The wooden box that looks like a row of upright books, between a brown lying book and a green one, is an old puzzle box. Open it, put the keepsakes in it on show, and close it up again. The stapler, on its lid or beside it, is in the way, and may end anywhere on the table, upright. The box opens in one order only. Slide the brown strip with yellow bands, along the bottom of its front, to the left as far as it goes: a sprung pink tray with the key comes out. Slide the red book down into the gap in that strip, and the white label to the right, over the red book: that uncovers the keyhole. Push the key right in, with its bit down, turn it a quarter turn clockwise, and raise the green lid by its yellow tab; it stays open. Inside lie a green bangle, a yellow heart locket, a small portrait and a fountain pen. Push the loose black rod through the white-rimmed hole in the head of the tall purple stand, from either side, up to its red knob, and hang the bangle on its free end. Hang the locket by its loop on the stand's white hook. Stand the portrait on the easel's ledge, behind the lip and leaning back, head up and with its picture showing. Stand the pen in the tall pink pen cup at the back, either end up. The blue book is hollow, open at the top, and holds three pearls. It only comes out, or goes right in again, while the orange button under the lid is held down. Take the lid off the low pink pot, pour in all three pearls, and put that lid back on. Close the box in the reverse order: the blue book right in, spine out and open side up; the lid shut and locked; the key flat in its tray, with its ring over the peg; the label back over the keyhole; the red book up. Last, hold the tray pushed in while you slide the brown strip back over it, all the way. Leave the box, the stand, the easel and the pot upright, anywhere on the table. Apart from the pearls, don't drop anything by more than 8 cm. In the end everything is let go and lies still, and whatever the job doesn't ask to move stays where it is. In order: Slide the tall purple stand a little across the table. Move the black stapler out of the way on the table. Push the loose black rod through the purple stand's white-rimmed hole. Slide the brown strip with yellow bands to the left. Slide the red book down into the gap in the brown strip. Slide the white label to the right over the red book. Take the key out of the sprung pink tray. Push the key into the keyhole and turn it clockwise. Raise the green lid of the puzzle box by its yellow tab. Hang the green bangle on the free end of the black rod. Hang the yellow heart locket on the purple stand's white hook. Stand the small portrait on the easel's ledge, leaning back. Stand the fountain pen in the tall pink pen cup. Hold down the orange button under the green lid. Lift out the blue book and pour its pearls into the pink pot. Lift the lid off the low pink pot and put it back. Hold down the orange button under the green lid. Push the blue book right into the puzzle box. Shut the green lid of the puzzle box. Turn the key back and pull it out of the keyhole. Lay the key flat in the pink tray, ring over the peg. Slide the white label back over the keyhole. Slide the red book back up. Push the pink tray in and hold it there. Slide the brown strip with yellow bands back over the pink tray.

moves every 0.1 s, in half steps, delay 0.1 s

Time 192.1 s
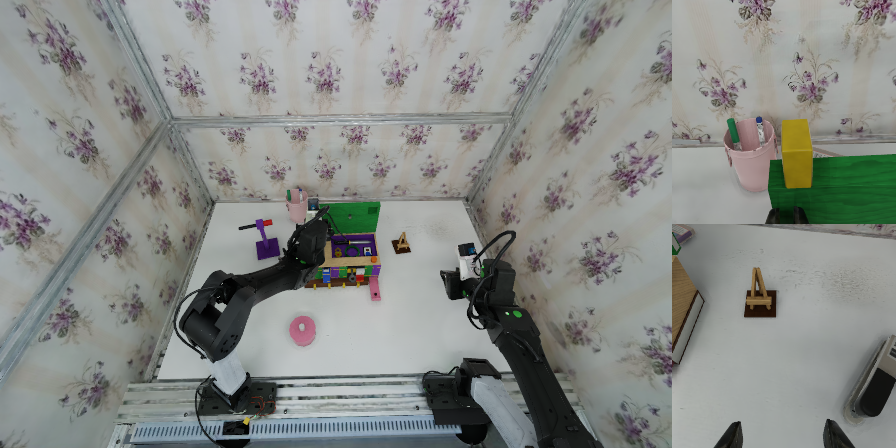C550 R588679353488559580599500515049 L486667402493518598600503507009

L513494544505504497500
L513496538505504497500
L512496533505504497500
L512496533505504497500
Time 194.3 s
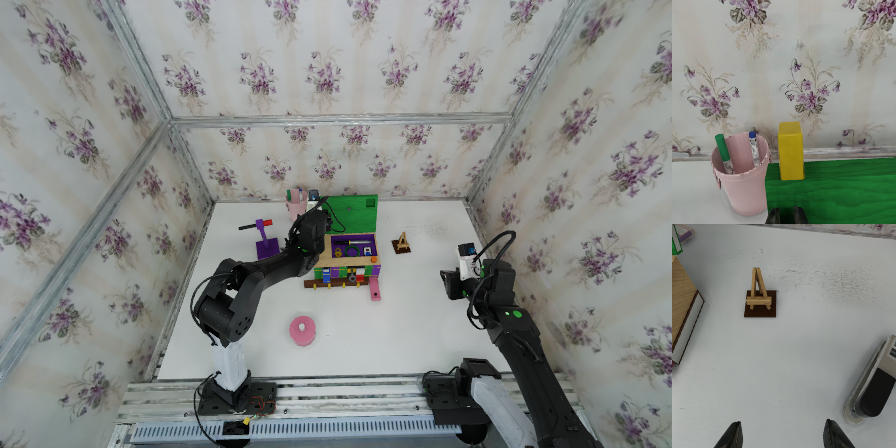C550 R588679353488559580599500515049 L486667410495516599600502505009

L504500501
hold
hold
hold
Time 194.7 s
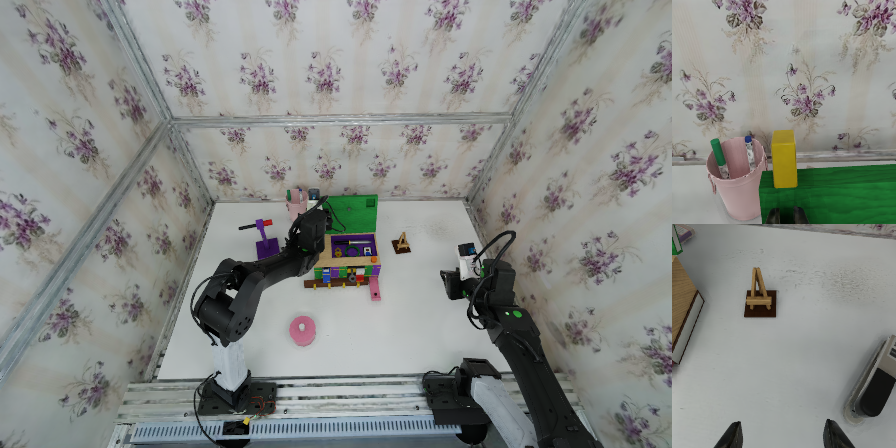C550 R588679353488559580599500515049 L487667410495515599600501504009

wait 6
L501502483
L500502469
L497504441496500502500
L492504414495502503500
L495486408
L509482422490512502500
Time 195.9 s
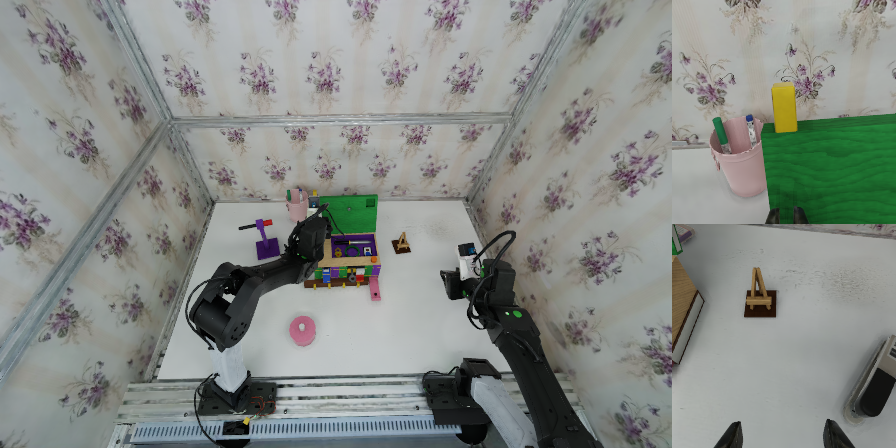C550 R588679353488559580599500515049 L487670400498519598600503502009

L519498438479518506500
L529522451468526510500
L541538456460532514500
L547540461457536514500
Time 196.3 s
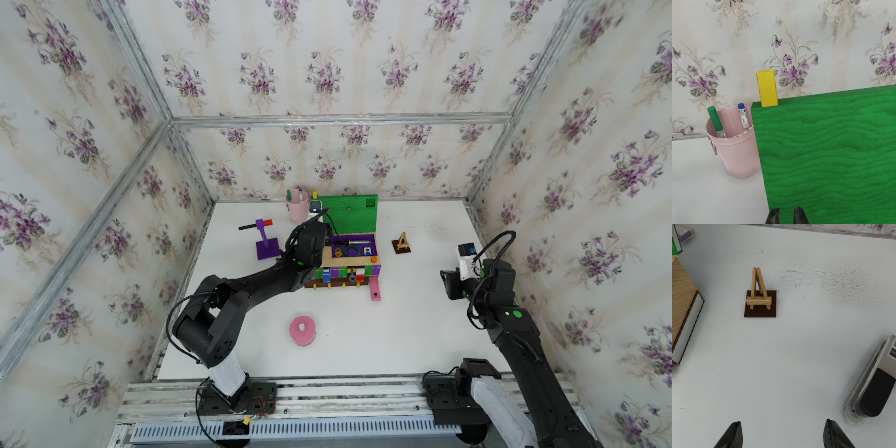C550 R588679353488559580599500515049 L491673395506533594599507491009

L551532462457538512500
L553532460457540512500
L551538459456540513500
L550544458455540515500
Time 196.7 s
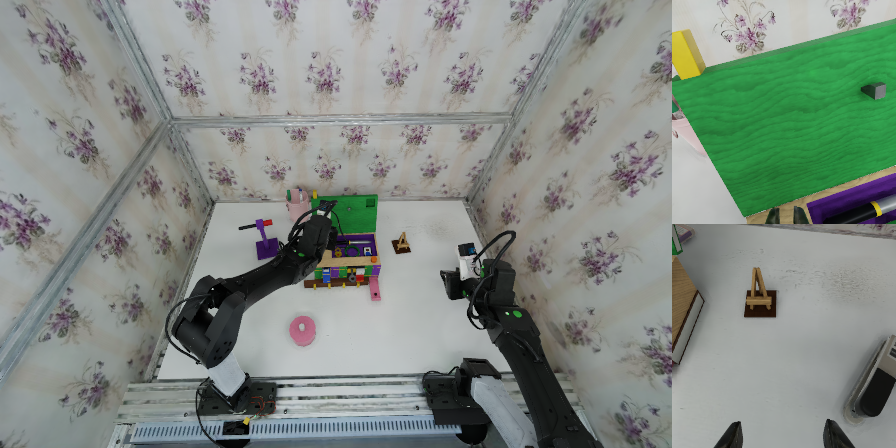C550 R588679353488559580599500515049 L499674393521549585596506473009

L550556458453540516500
L546564455451540519500
L545566454451540519500
L543562453452540521500
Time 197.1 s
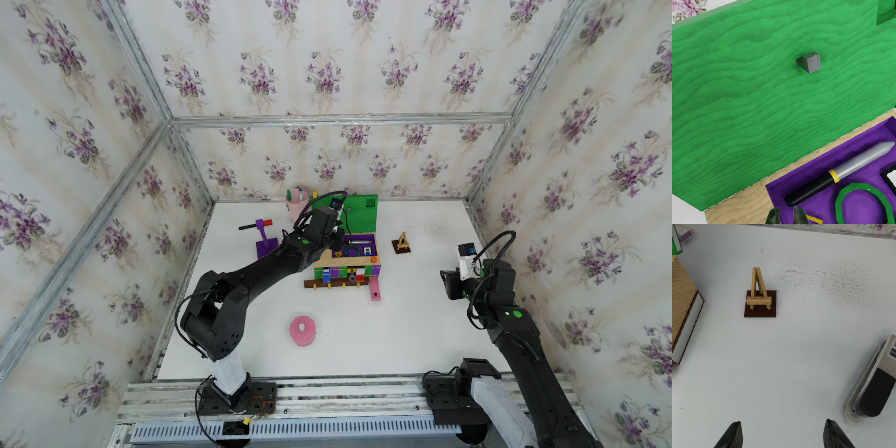C550 R588679353488559580599500515049 L505679391529564571591505458009

L538556453456538519500
L528548456465532515500
L516546461472524513500
L511542468478518511500
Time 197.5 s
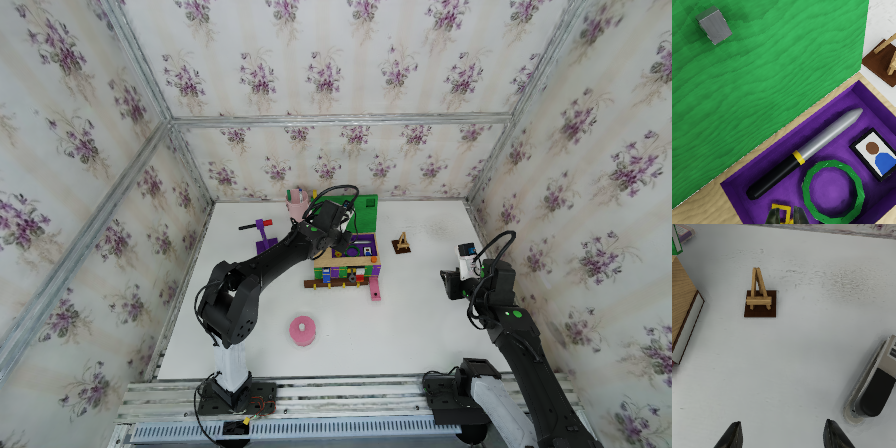C550 R588679353488559580599500515049 L511685388534576555584502446009

L509536476484512507500
L507530482487510507500
L507524485489508507500
L506518487493508505500
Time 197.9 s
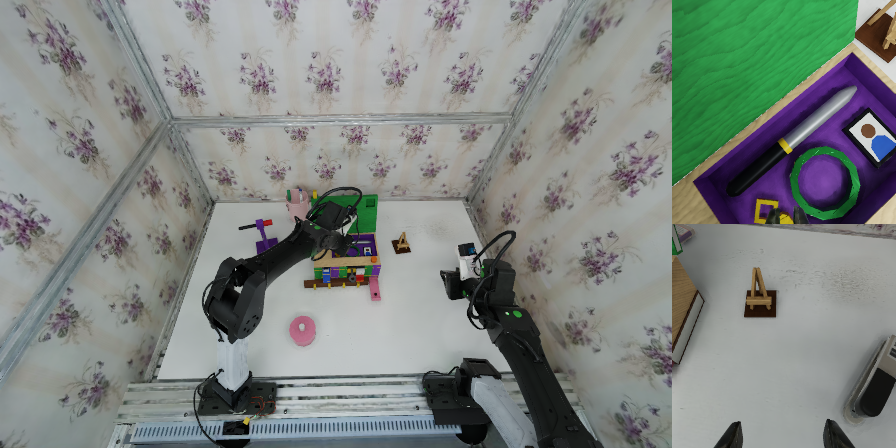C550 R588679353488559580599500515049 L512690387533581549582500443009

L506518487493508505500
L504520488493506505500
L504520488493506505500
L503514487495506503500
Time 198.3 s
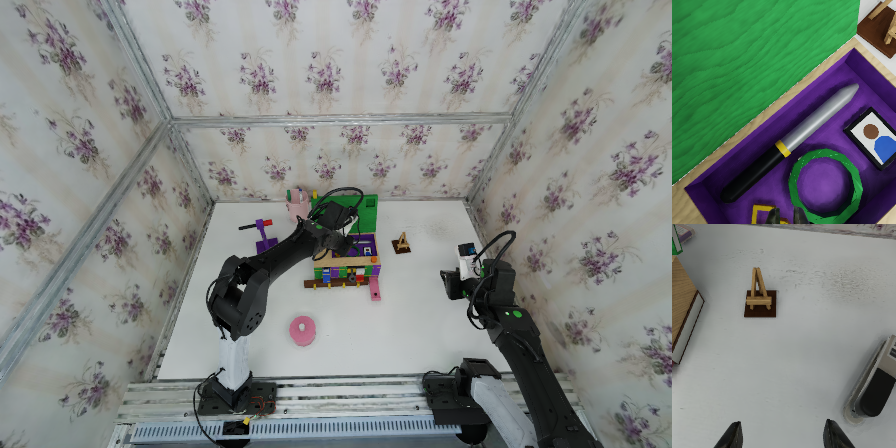C550 R588679353488559580599500515049 L512692388533582548582500443009

L503508487495506503500
L503504487497506503500
L503504487497506503500
L501506486497506503500
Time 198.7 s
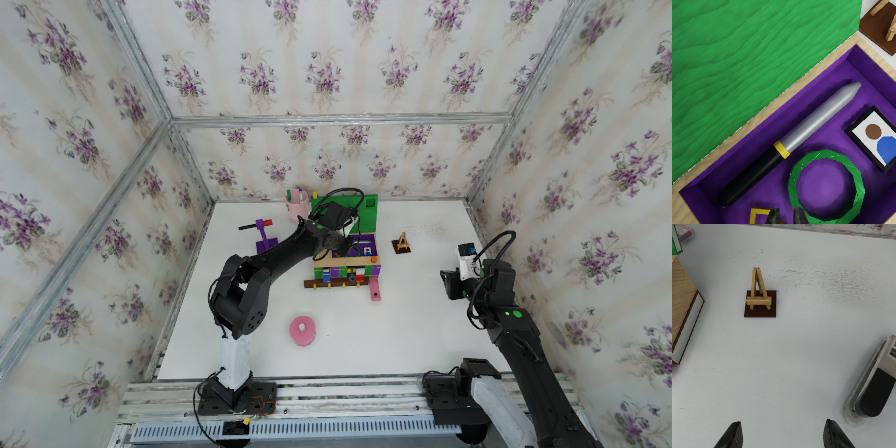C550 R588679353488559580599500515049 L512692388533582547582500443009

L501506486497506503500
L501506486497506503500
L501506486497506503500
L501506486496506502500
L501506486496504502500
L500506487
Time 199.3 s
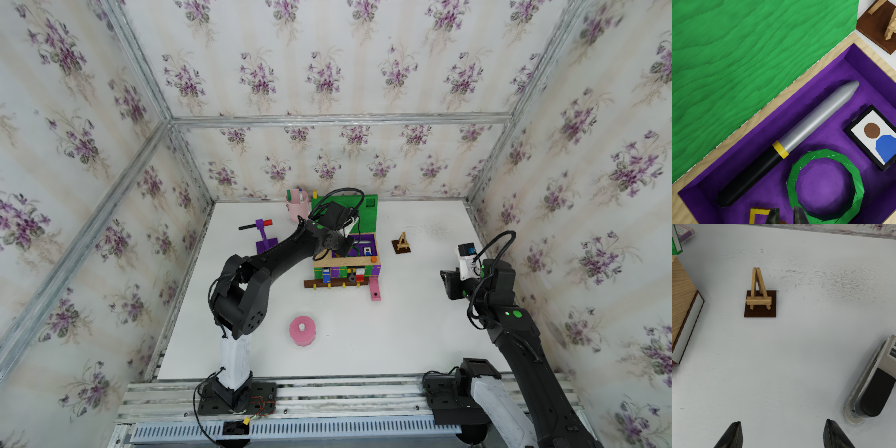C550 R588679353488559580599500515049 L512692387533582547581500441009

L499504489
L500504490
L500504490
L500504490
L500504490
L500504490
L500504490
L500504490
L500504490
L500502490
L501502493
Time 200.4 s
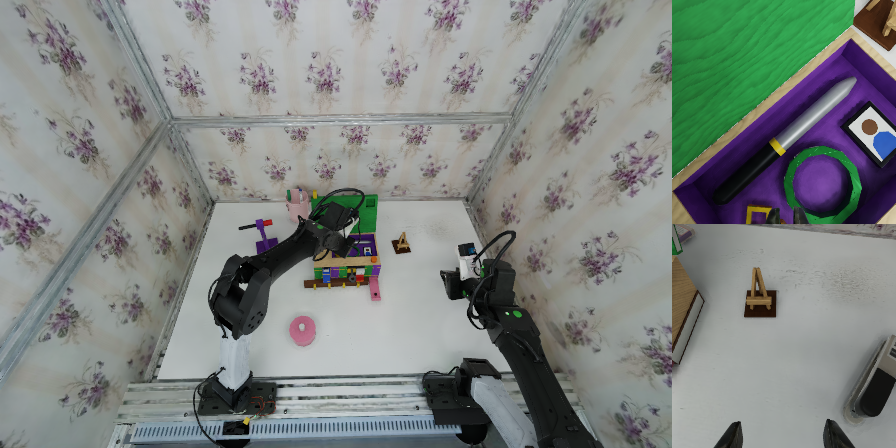C550 R588679353488559580599500515049 L512693386533583546581500441009

L499502494
L498500496
hold
hold
L497500497500500500515
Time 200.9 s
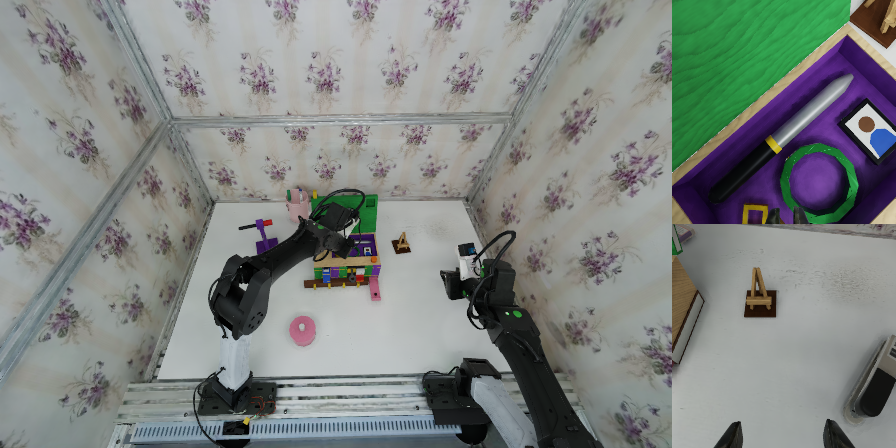C550 R588679353488559580599500515049 L513693386533583545581500441012

L497500497500500500515
L497500497500500500508
hold
hold
